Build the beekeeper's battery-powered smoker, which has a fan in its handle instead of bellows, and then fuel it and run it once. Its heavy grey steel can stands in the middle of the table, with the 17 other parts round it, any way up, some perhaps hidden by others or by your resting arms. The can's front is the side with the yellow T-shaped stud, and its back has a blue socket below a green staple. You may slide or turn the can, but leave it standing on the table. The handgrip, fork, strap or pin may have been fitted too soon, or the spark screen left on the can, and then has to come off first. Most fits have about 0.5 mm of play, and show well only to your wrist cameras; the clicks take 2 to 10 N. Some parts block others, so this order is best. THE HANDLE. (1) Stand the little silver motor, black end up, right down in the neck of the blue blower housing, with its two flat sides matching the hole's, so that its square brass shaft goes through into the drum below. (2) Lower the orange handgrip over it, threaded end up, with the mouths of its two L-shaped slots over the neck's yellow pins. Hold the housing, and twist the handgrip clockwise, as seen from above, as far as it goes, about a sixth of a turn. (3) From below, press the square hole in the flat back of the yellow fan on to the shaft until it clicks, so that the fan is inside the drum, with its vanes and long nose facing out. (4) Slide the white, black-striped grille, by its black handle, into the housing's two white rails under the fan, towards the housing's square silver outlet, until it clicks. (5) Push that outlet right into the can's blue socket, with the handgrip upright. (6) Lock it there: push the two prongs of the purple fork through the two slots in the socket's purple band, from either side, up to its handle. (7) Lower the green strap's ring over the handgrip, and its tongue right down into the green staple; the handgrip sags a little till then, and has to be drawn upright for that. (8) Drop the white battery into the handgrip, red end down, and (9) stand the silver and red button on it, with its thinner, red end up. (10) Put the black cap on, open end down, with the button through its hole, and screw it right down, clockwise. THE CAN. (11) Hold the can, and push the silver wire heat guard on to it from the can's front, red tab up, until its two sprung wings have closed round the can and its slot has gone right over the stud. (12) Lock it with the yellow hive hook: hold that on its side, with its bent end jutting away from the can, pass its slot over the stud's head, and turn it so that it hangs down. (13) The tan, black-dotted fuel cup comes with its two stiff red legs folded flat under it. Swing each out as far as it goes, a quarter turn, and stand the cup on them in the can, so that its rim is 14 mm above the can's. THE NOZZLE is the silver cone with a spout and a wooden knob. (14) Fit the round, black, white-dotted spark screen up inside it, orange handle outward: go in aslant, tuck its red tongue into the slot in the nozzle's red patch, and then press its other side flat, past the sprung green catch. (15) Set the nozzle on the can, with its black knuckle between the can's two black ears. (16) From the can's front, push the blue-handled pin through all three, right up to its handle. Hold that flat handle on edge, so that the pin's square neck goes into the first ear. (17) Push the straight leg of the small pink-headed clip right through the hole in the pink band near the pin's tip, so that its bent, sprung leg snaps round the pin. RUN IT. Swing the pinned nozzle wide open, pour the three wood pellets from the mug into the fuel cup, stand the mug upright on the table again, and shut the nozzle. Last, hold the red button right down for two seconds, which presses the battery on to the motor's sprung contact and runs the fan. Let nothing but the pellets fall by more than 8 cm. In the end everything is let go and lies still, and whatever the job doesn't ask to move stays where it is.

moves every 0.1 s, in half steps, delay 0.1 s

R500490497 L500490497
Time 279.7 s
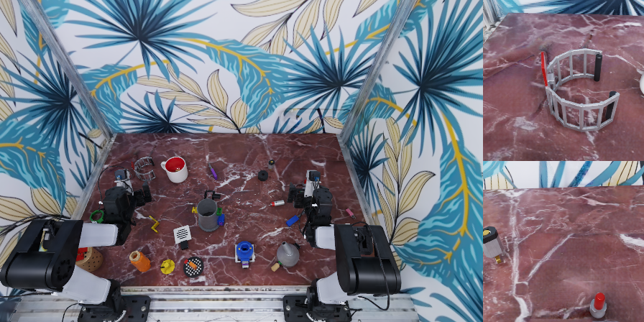C551 R560693378499535594600504500095 L400695377482538591598502519095

R499480493 L499480493
R499452483 L499452483
R500426477 L501426476
R500410472497500500500 L503408472497502500500
R499408473490500500500 L505408471492502499500
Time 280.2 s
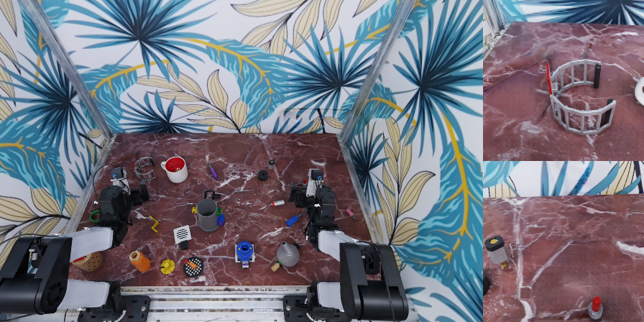C551 R560687376499534594600504500095 L400690374482537591598501519095

R494416474479500499500 L508412475480504498500
R493430472468500498500 L511424473469506497500
R489442470455500498500 L519432472458510496500
R488446469449500497500 L522438467451514493500
R488444463445502496500 L527436463447516492500
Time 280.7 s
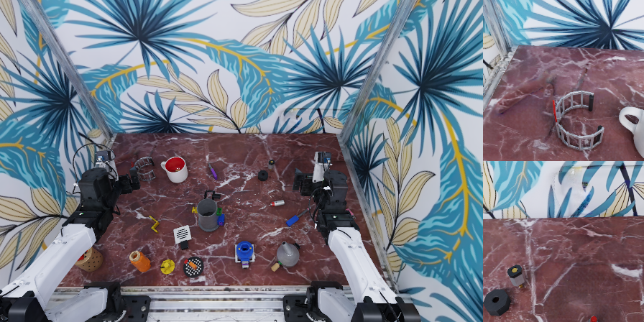C551 R559664373498537593600504500095 L401666372483539590598502517095

R490442459442502495500 L527434457444516491500
R492446458439502495500 L529436456442516493500
R492448455437504495500 L529442453440516492500
R492456452439504495500 L527454450442516493500
R494464448445504496500 L523458448445514493500
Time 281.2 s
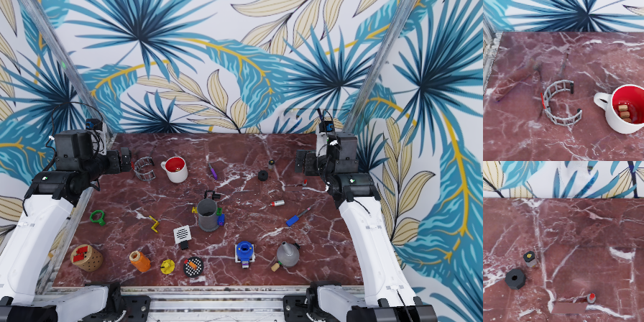C551 R555641371498561579600502501095 L406641370494562578600500508095

R500486449453504497500 L519480451455512495500
R502500455461504496500 L515492455463510496500
R504512463472504497500 L510510461473506499500
R503514475480504498500 L506510472482504499500
R503510482489504499500 L503506482490504500500
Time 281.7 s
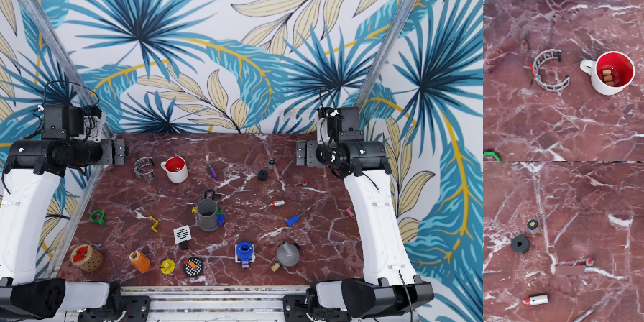C551 R555635366499576565600500501095 L408635365500576565600498503095

R502502490494504499500 L504500489494504499500
R501496494 L503494495
R500494497 L503492497
R502494499 L504492499
R502494499 L503492500
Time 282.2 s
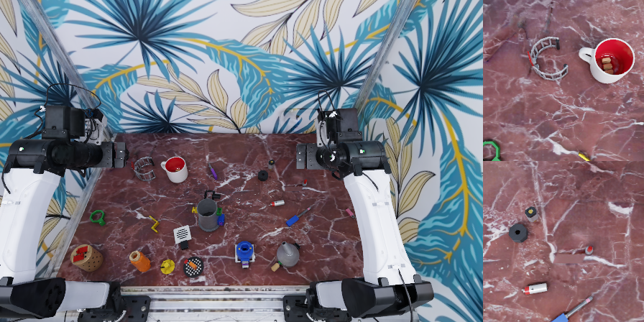C551 R555637365500579562600500501095 L408637363500579562600498502095

R502494499 L502492499
R502494499 L502492499
R502494499 L503492500
R502494499 L503492500
R500492500 L502492499
R500494500 L502492499
L502492499
L503492500
L502492499
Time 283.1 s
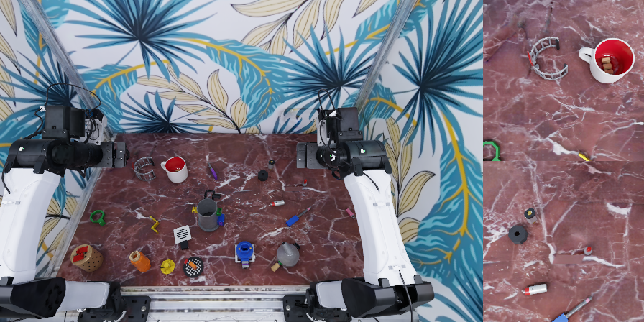C551 R555636364501578562600500499095 L408637363500579562600498502095

L502492499
L502492499
L503492500
L503492500
L502492499
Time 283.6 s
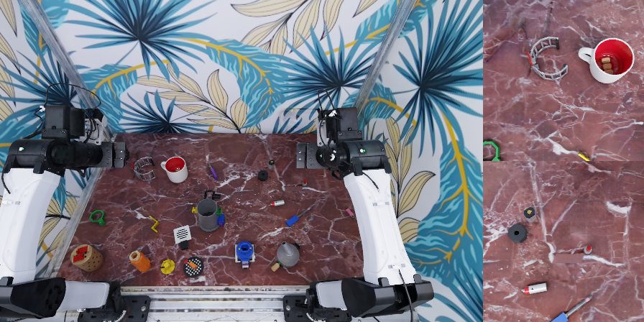C551 R555636364501579562600499499095 L408636363500579562600498502095

L502494499
L502494499
L500492500
L500492500
L503492500
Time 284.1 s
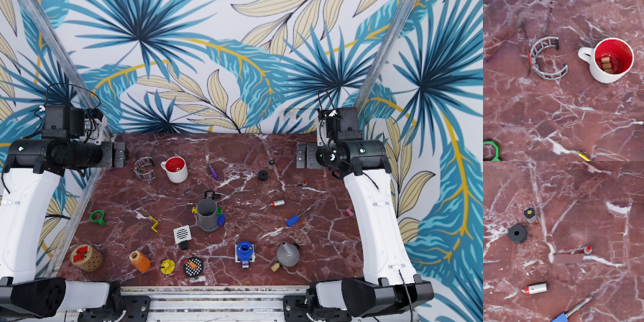C551 R555636364501578562600499499095 L408636363501579562600498502095

L503494500
L500496500
L500494500
L500494500
L503496500
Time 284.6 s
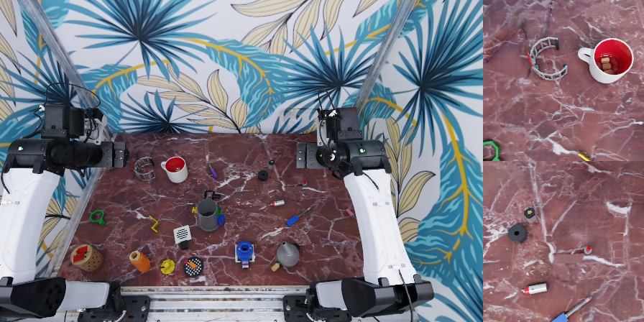C551 R555636364501578562600499499095 L408636363501579562600498502095

L503494500
L503494500
L500494500
L500494500
L500494500
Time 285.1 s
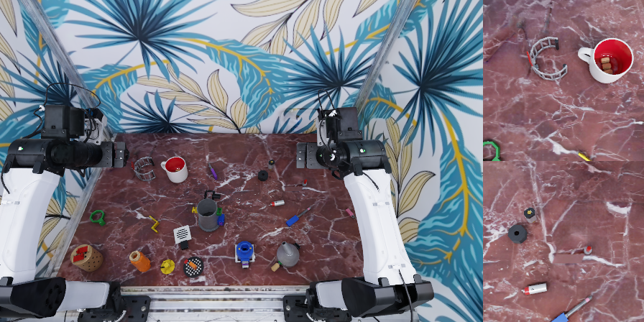C551 R555636364501578562600499499095 L408636363501579562600498502095

L501494502
L501494502
L501496502
hold
hold
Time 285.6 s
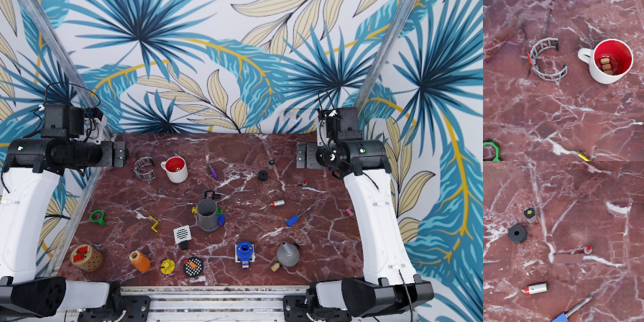C551 R555636364501578562600499499095 L409636363501579562600498501095

R500502487 L501498486
R501504473497500500500 L502500470497500500500
R500508443493500501500 L502506442494500499500
R502514416490500500500 L500510415492500499500
R503516415490500500500 L502510416492500499500
R504518412487502500500 L501512412490500500500
R505524411486502499500 L502520411487500500500
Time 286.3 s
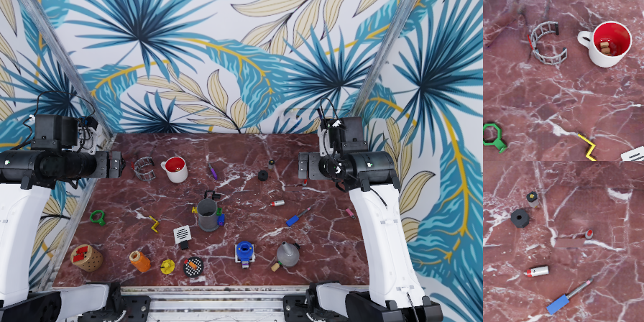C551 R555635354500580561600500500095 L408635353501580560600498501095

R503530405483502498500 L503528405484500500500
R503528418484502500500 L503522418486500499500
R505524427487502500500 L502520426487500500500
R505524437487502500500 L501522438487500500500
R505526442486502499500 L502524442487500500500
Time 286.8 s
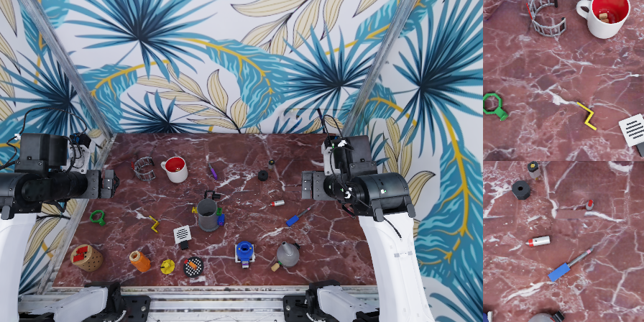C551 R555637340500582557600500500095 L409637339501582557600498501095

R504522448489502499500 L501520448489498499500
R503522456489502499500 L501518453490498500500
R504522463490502498500 L500516462492498499500
R503520469490502498500 L499516467492498499500
R506520472492502499500 L500516472492498499500
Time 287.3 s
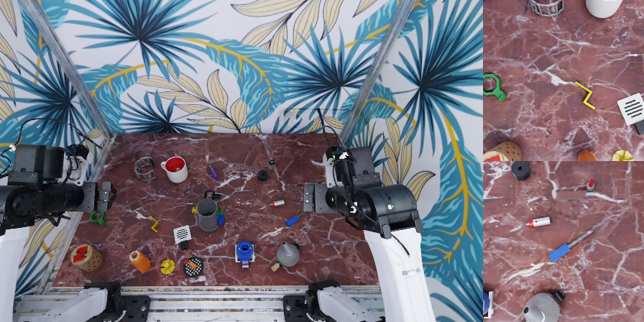C551 R554638332500584554600500500095 L409638331501584554600498500095

R506518472492502499500 L500516472492498499500
R506518472492502499500 L499516470493498501500
R504516473493502498500 L499514473494498499500
R504516479494502499500 L500512477
R503516485 L500512484
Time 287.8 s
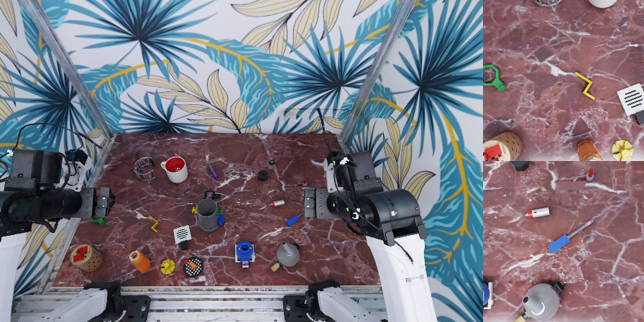C551 R555639329500585552600500500095 L409639328501585552600498500095

R504514489494502499500 L500512490
R504514492494502499500 L498512491
R504514492 L498512491
R505514493 L499512493
R505514493 L501512492
R502514493 L499510493
R502514493 L499510493
R502514493 L499510493
R505514493 L499510493
R502514493 L499510493
R502514493 L498510491
R502514493 L499508493
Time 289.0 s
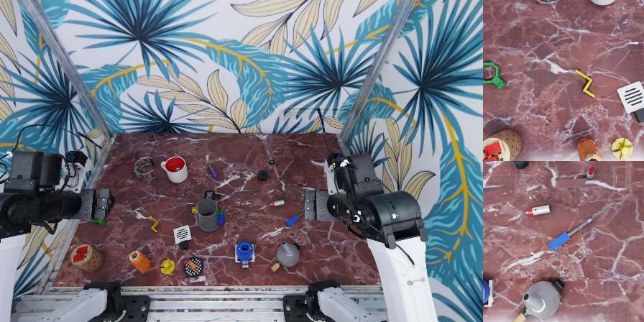C551 R555639328500585552600500499095 L409639327501586551600498500095

R505514493 L499506493
R505514493 L499504496
R502514493 L499502496
R502514493 L499502496
R502514493 L500502497
R503514495 L500502497
R502514493
R502514493
R502514493
R505514493
R505514493
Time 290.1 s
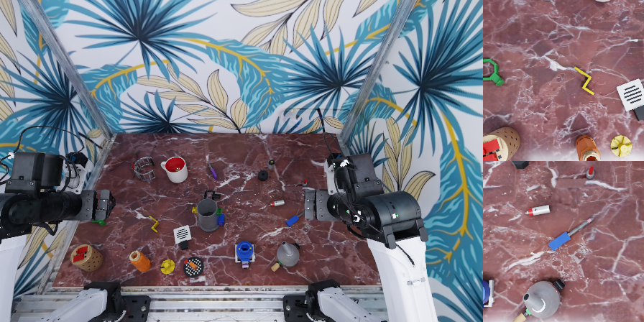C551 R555639328500585552600500499095 L409640326502586550600498501095

R504514492
R502514493
R502514493
R502514493
R502514493
R502514493
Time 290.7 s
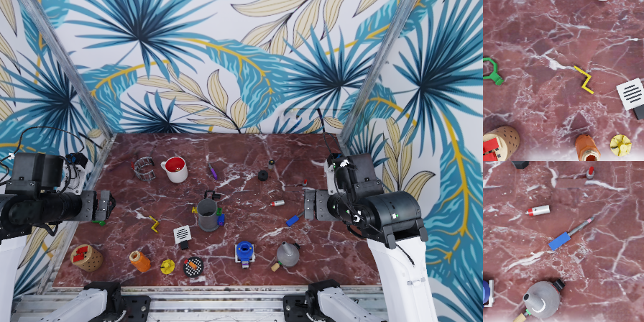C551 R555639328500585552600500499095 L409640326502586550600497501095

R505514493
R505514493
R502514493
R502514493
R502514493
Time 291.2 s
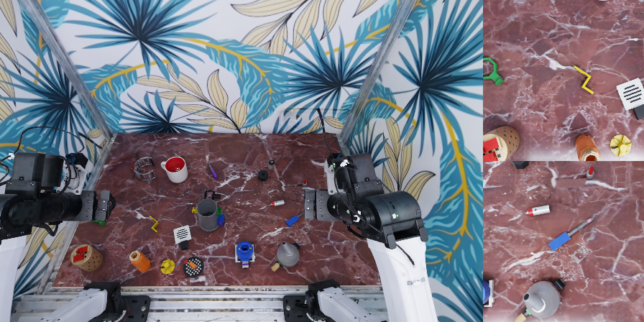C551 R555639328500585552600500499095 L409640326502586550600497501095

R505514493
R502514493
R502514493
R502514493
R505514493
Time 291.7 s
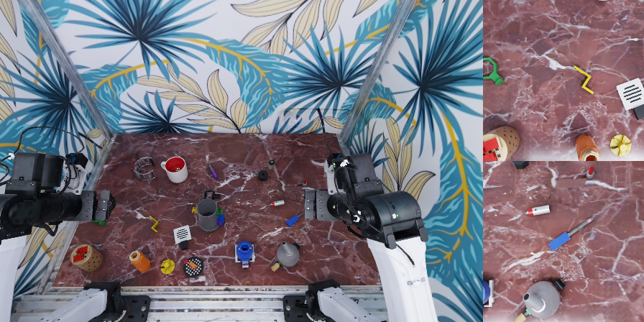C551 R555639328500585552600500499095 L409640326502586550600497501095

R505514493
R502514493
R502514493
R502514493
R505514493
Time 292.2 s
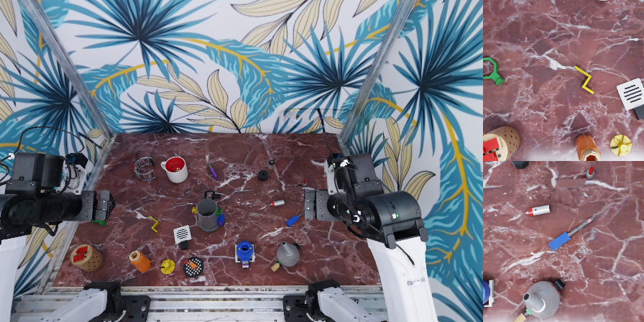C551 R555639328500585552600500499095 L409640326502586550600498501095

R502514493
R502514493
R502514493
R505514493
R502514493
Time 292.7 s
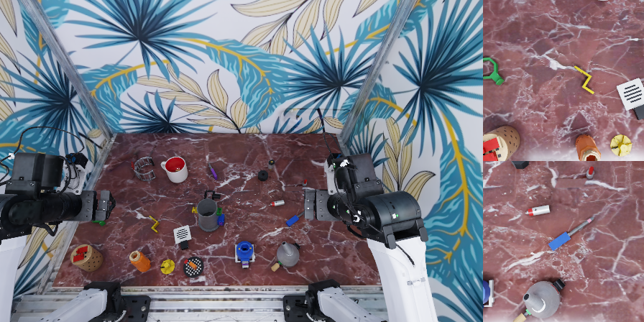C551 R555639328500585552600500499095 L409640326502586550600498501095

R502514493
R502514493
R505512493
R505514493
R502514493
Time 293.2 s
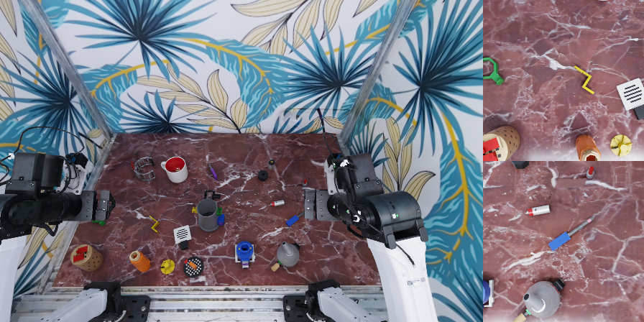C551 R555639328500585552600500499095 L409640326502586550600498501095

R502514493
R502514493
R503514495
R502514493
R502512493
R502514493
R505514493
R505512493
R503512495
R502512493
R502512493
R502512493
R500516497497494500500 L501502504502506499500
R500518503500488500500 L503506507503512497500
R494524515504472505500 L509512521509530492500
R487524526510456510500 L518512535517544489500
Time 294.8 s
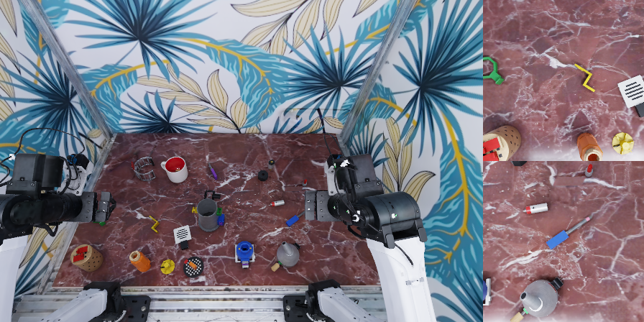C551 R555640328500586551600500500095 L409641326503587549600498499095

R476528540519436513500 L527514550523564484500
R463528550527418517500 L541512560530580480500
R454526558532404520500 L546512566536590478500
R448520560536398522500 L551508567541596477500
R445516560540394524500 L551508569542600476500
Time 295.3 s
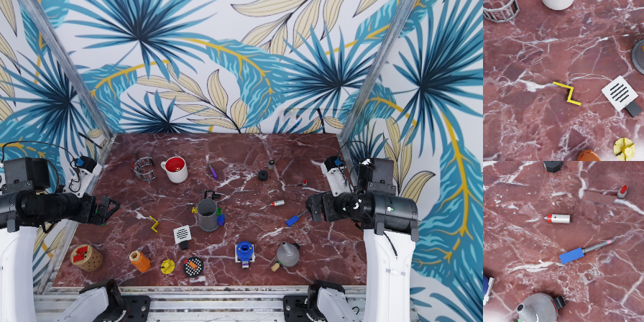C551 R556647335477581554595507530095 L410648332527581552594490467095

R447522558539394525500 L550508568542598476500
R451520550540398527500 L548506562544594475500
R454518545541402529500 L544504554545592474500
R456508531541414529500 L538496544544580475500
R460498524540424527500 L533490538540570476500
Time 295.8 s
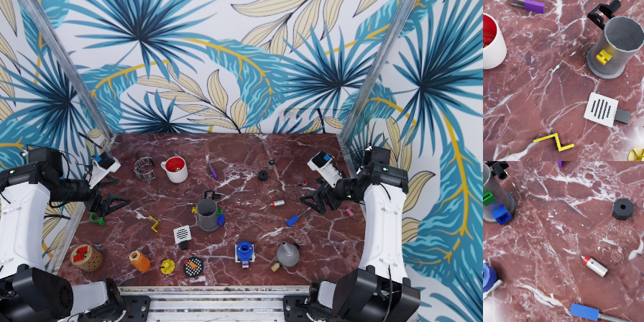C551 R551656348439569539561510578095 L416657345563569535559487420095

R468486511532444523500 L527480524535554479500
R471482503525458521500 L525474515528540480500
R475480492517474517500 L521472504519524482500
R480480488508486517500 L518472501513514484500
R483482485503492516500 L516474497506508485500
